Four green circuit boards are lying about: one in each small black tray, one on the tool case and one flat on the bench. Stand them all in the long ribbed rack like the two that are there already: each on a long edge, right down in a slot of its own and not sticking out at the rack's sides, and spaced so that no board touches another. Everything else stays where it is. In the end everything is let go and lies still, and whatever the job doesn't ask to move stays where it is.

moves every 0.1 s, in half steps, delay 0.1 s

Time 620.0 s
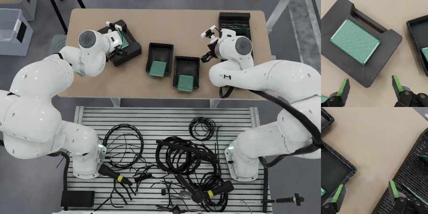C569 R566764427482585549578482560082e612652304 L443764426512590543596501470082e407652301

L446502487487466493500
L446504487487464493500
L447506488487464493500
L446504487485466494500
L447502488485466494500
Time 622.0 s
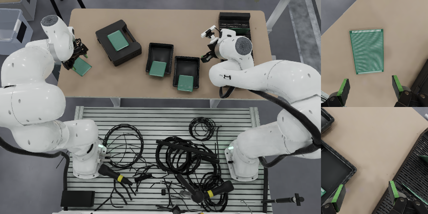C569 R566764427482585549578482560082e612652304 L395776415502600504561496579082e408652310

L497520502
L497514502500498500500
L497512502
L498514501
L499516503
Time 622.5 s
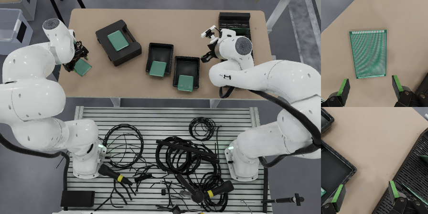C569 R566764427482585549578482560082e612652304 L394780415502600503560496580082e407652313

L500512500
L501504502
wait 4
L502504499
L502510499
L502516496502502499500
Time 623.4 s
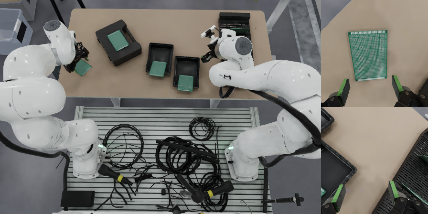C569 R566764427482585549578482560082e612652304 L394782415502600504560496580082e407652314

L503516498
L503514498
L502514499
L502516499
L502516499
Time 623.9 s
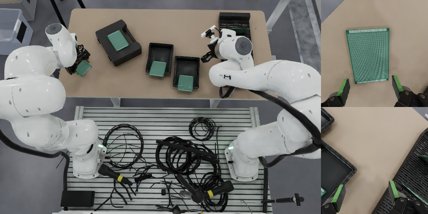C569 R566764427482585549578482560082e612652304 L395786414502600504561495579082e407652316

L503514501
L501514502
L500512500
L500512500
L500510500
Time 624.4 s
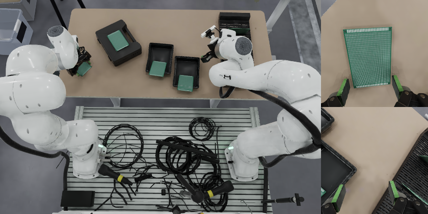C569 R566764427482585549578482560082e612652304 L395789414502600504561495579082e406652318

L501510502
L501510502
L501508502
L500508500
L500506500
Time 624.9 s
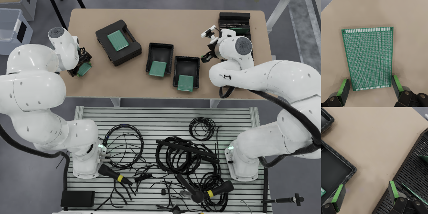C569 R566764427482585549578482560082e612652304 L395791414502600504561495579082e406652320

L500500500
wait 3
L501500502
L503500505
L506500506498500501500
L506502506497500502500
L502504503495500503500
L499504503494500506500
L499504503496500505500
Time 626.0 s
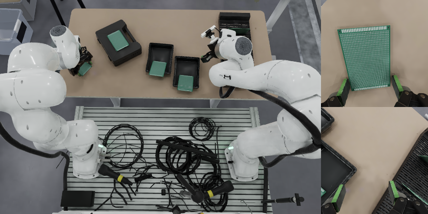C569 R566764427482585549578482560082e612652304 L396791415501600502561497579082e406653321

L499504503496500505500
hold
hold
hold
hold
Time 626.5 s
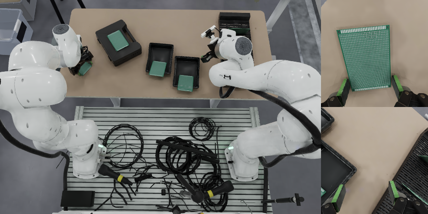C569 R566764427482585549578482560082e612652304 L396791415499600501561500579082e406653322

R496492498497506506460
R494482497493514511460 L499504498502498499500
R493474495492516514463 L499504498502498499489
R494474494492516514471 L499504498500500500489
R493478492492516514480 L500506500500502500491
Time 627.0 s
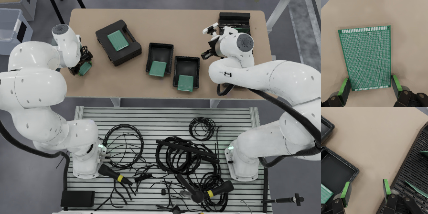C569 R565761426480586547585491552058e613652302 L396791415499600501561500580080e406653322

R492478493492516514488 L501506502499502498491
R492474493492516514500 L502478499499500498471
R493476492492514514500 L502450499499502498471
R494480494493512511500 L503424501502510495471
R494482497494512510500 L503420498502516487490
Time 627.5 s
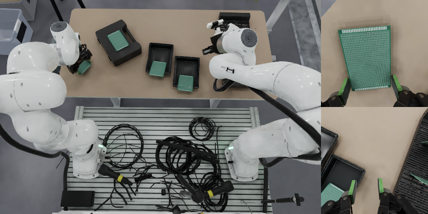C569 R563755425476586544592505540041e615652298 L396785415500600501562500578080e406652318

R495484496494512510500 L503430498501518486490
R494484494494510510500 L516434500501520486490
R494482494494510510500 L533432502502520487490
R495484496495510507500 L538438499502518487490
R495484496493510508500 L549458497500518488490
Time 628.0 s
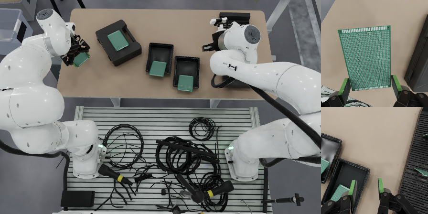C569 R562751424473586543594515529041e617653296 L400767415511599501574491566080e407651307

R494484494494510510500 L564472500499518487490
R495482496494510510500 L573482503501518486490
R494484494496510509500 L568482503501518486490
R494482494493512508500 L569486500501520486490
R495482496494512510500 L573486503502520487490
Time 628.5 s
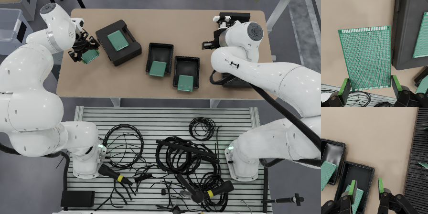C569 R561748423470586541595524519041e617653294 L416761415522598499583482553080e407651305

R495482496494510510500 L573488503502518487490
R495484496496510509500 L570488502502518487490
R497484495495510507500 L570488502501518486490
R495482496493510508500 L573486503501518486490
R495484496494510510500 L573486503502520487490
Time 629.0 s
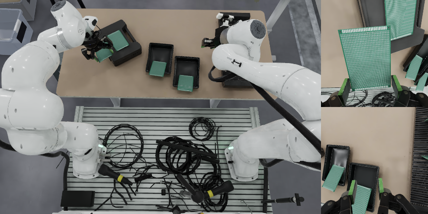C569 R559744423467585540594533508041e618653291 L434759416532595496588472538080e407651307

R495484496494510510500 L571486504502520487490
R496484493496512509500 L571488504500518488490
R496482493494512510500 L571488504499518487490
R495482496496510509500 L573486503501518486490
R495484496493510508500 L572486501501520486490
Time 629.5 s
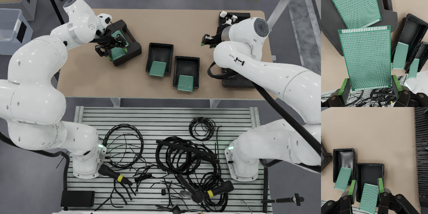C569 R558740422463584540591541497041e619654289 L453756416541591490590462522080e408652312

R495484496493510508500 L570486502502520487490
R497484495493510508500 L573486503502518487490
R497484495496512509500 L571486504502518487490
R497484495496512509500 L570486502501520486490
R494484494496510509500 L571486504501518486490
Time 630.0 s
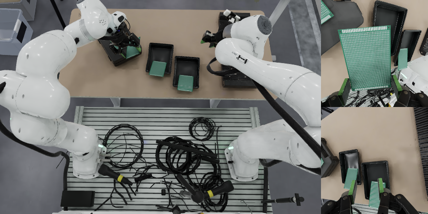C569 R557736421461583539587548485041e619654288 L471753416549586484587452506080e411652319

R497484495494510510500 L571486504502518487490
R495484496494510510500 L572486501502520487490
R495482496493510508500 L572484501499520487490
R495484496495510507500 L571486504499518487490
R495482496496512509500 L571486504502518487490
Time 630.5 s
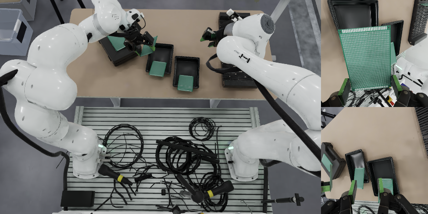C569 R556733420458582539580554474041e619655286 L489751417554580475581442491080e415654327

R494484494494512510500 L572486501502518487490
R493486495494510510500 L572486501502520487490
R492486498496510509500 L571486504501520486490
R490486499496510509500 L571484504499518487490
R488492500495512507500 L570484502500518488490
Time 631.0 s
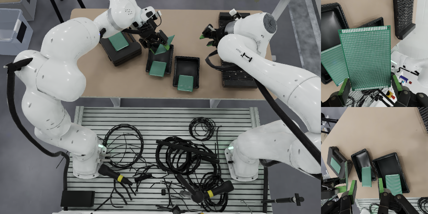C569 R554729420455580540572559464041e619655284 L508748417558574467571434477080e420658337

R488496502494512510500 L570484502502520487490
R488498507496510509500 L568484503502518487490
R485506511494512510500 L566486504500518488490
R484510509493514511500 L564486503500518488490
R488508507496510509500 L548488500500514491490
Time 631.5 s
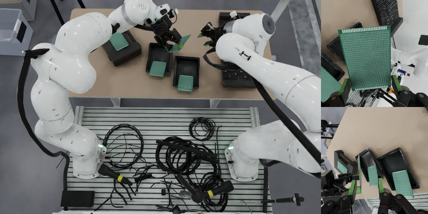C569 R551729421452578540562562453041e619655286 L525746417559569458559427465080e426664347

R487512510 L538490502501510493490
R485518511 L532488500501510493490
R486520512 L534490499501508493490
R489514513 L525494500502506495490
R489510509 L516494500
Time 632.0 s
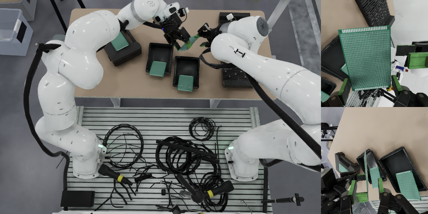C569 R548733423451577541559563450041e617654291 L534744417559565453552424460080e430669353

R489512509 L513490499501504497490
R494508506 L509496500
R494504506 L504498500
R494506506 L500496500
R491510508 L501494497
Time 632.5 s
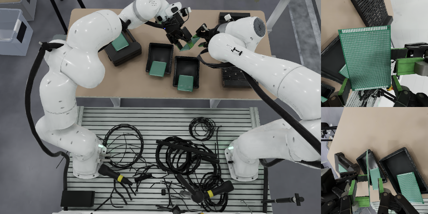C569 R546736424451577541559564450041e616653293 L536744418559564452550423460080e431671354

R493510508 L501494497
R492506507
R496502505
hold
hold
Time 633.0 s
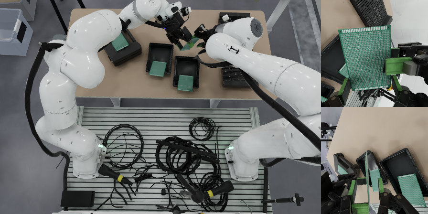C569 R544738426451577541559564450041e615653296 L537743417559564452550423459080e430670354

hold
hold
hold
R503502501497500502486
R504506502494498506486
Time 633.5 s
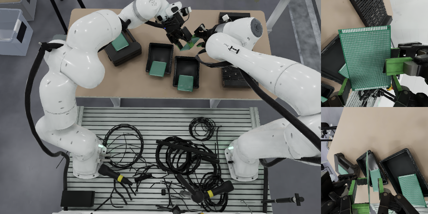C569 R544738426451577541559564450040e615653296 L537743417559564452550423459080e430670354

R504504502495496503475
R499500503498498501483
R497498499500500500486
R501502497500500500492
R502502499
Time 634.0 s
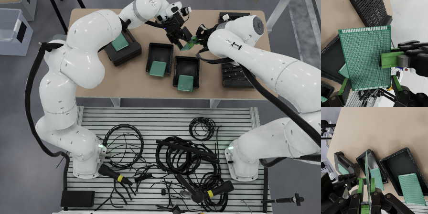C569 R545738426449577538558564450013e616652298 L537743417559564452550423459080e431670354

hold
hold
hold
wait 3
R500500500500500500487
R500500500500500500487
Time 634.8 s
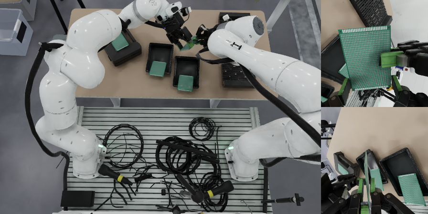C569 R545739426449577538558564450011e616652298 L537743417559564452550423459080e431670354

R500500500500500500490
hold
hold
hold
L500500500500500500514
hold
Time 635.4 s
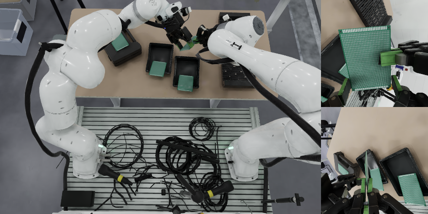C569 R545739426449577539558564450003e616652298 L537743417559564452550423459080e430670354

L487490510501498502500
L476478518503496505500
R525502491495506498497 L462480514505492513500
R550504483491512496497 L457492506505490518500
R569504475484520493497 L459512493508488518500
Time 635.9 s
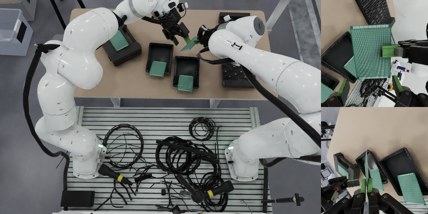C569 R548739425450578538557563446003e616653296 L531740420557569456556428459082e429668351

R566500474479524491497 L461522488510486517500
R562504476478524489497 L466530480511486519500
R566504479479524491497 L468530479509486520500
R566504479479526491497 L467532482508486518500
R565504477479526491497 L467532482508486518500
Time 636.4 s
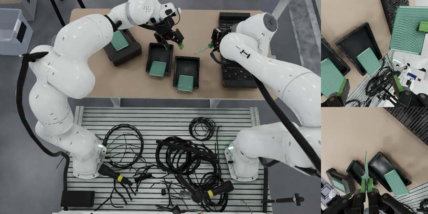C569 R565740420463587533546548425003e615654286 L521745417549581468572442462082e425661341

R565502477478524489497 L468532479509488520500
R563502478479524491497 L469530478511488519500
R566502479477526492497 L469532481510486517500
R566502479479526491497 L464532481510486517500
R566502479478524489497 L466532480509488520500
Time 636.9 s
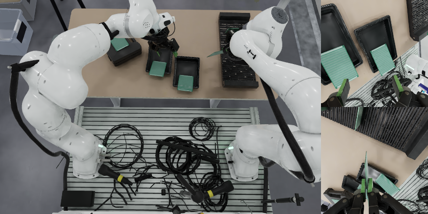C569 R582741414475594522529529409003e611656282 L513753412538590479584457467082e423657332

R563500478479524491497 L469530481509486520500
R565502477479524491497 L469530481509486520500
R567502480479526491497 L468530479510488517500
R565510481477526492497 L469530478510488517500
R562518483477524492497 L469532481511486519500
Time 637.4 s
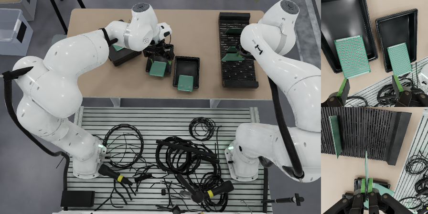C569 R598742408485599509507510401003e608655283 L504761407523597490593475475082e420655325

R553536488484516493497 L472534484509486520500
R543546494490510494497 L475534484508488518500
R530554497496506498497 L480534489506492510500
R523548501 L486528492505498504500
R517540502 L492522493
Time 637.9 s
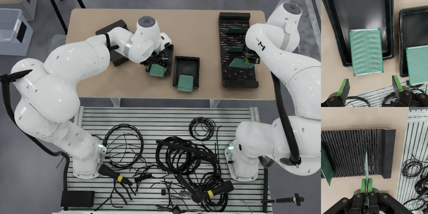C569 R609752405489599500496499400003e607654289 L497769403510599497598490483082e420654322

R510520501 L496510498
R510516501 L500508500
R510516501 L500510500
R510522501 L500514500
R510520501 L500514500
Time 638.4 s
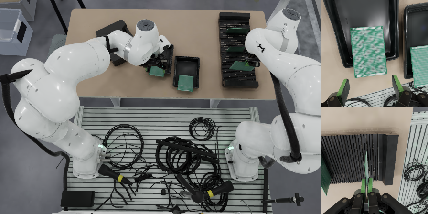C569 R611758405489599500496500400003e608653291 L496772402510600498598490483082e420654322

R508514502 L501510502
R508514502 L503510501
R508516502 L503510501
R510516501 L502512499
R507510501 L500508500
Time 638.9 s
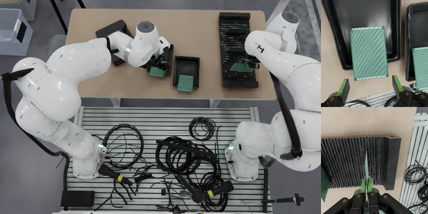C569 R613762405489599500496500400003e608653293 L496774402510600498598490483082e421654323

R504504500 L500504500
hold
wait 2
R499506498 L503506501
R498510497 L503510501
R496514493 L503512501
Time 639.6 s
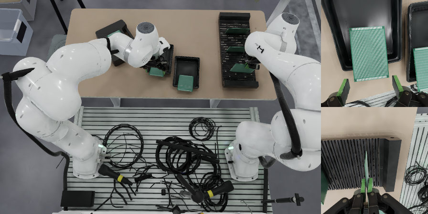C569 R613763405489599500496499400003e608653293 L496775402510600498598490482082e421654324

R497512495 L501508502
R496508498 L501510502
R497506499 L500514500
R497506499 L502514499
R498508501 L502506499
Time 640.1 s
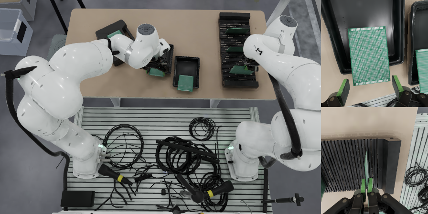C569 R613766404490599500497499400003e608653293 L497778402510600498598490482082e422655325

R499506503
R498508501
R500500500
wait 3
R500502500 L500506500
R500504500 L500512500
R499504503 L504512500
R500506504 L507510501
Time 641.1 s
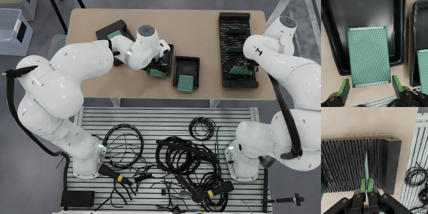C569 R613766404490599500496500400003e608653294 L497780402510600498598490482082e422655326

R499506507 L504506500501500506500
R500508509 L503510501502500512500
R498510505500500496497 L503512501502500515500
R497512499500500491497 L503512501501500513500
R495512496499500487497 L498506501500500509488
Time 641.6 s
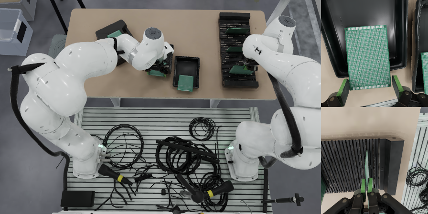C569 R612767405491600500496500400003e608653295 L498782402502600499598498482082e424656328

R494508497499500487497 L498500501501500502488
R496508498499500489497 L498498501500500500491
R497510499500500491497 L497500499500500500491
R500508500 L500500500500500500491
R499508498
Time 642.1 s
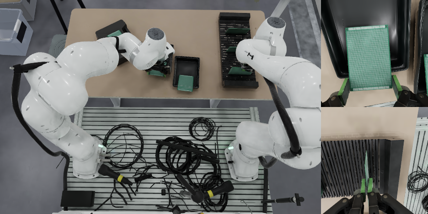C569 R611769404500600500497500400003e607653295 L497782402500600500598500482080e425656329

R499506498
R499506498
R499506498
R499506498
R499506498
R499506498
R499506498500500500514 L500484500
R499506498500500500512 L500468500
R499480498500500500511 L499452498497502495490
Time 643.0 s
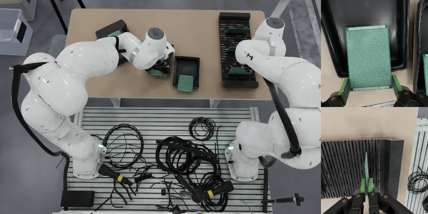C569 R611769404500600499497499400008e607653295 L497780402500600501598500482080e424656328

R500448504 L501450497496506489490
R497424499504494502515 L505452502496508481490
R496426498507488505515 L510454501499508478490
R480434502514482508512 L520456503498508476490
R466440505517478509500 L524460505497508474490
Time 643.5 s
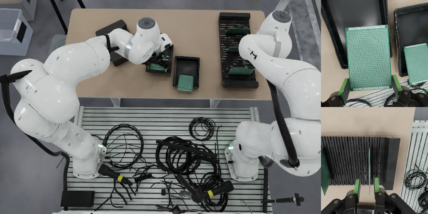C569 R610756405499600504503504400028e606654287 L499767403514599499596486477080e420654321

R448452509517478509500 L532466512497510474490
R441462510517478509500 L536468514498510476490
R438470512517478509500 L542474513498510476490
R441470513518478508500 L546476516497510474490
R440470511518478508500 L545482518497508474490
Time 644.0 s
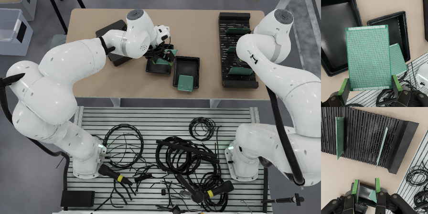C569 R596745408489598518522520405031e608657279 L508758406535594495589465469080e418653321

R436470513517476509500 L545482518498508476490
R438470512517476509500 L546480516498510476490
R439470514518478511500 L547480517497510474490
R438468512518478511500 L547480517495510475490
R438470512517478509500 L547480517496510477490
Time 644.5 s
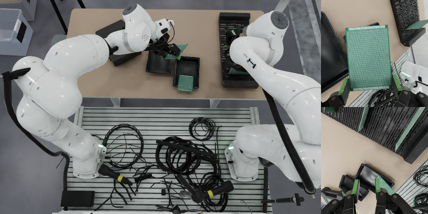C569 R580738412477593530539537416031e613658276 L520753410554583489576446464080e421655326

R439468514518478508500 L546478516498508476490
R437468515518476508500 L544478517497508474490
R437470515517476509500 L541480516498510476490
R435470516515478510500 L541480516496510477490
R436480520518478511500 L537484513498506480490
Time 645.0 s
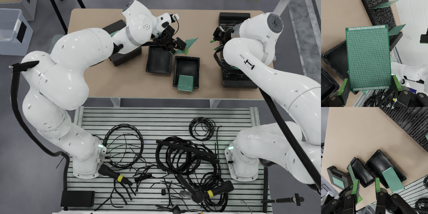C569 R563730415464585538552552432031e617657278 L531747414569570483560431459080e424657332

R435492523518476511500 L529488511498506485490
R447516528514480508500 L520490507499504489490
R462526526510486506500 L515492506498502492490
R473524522509490504500 L506496503499502494490
R478516515504494502500 L504498500
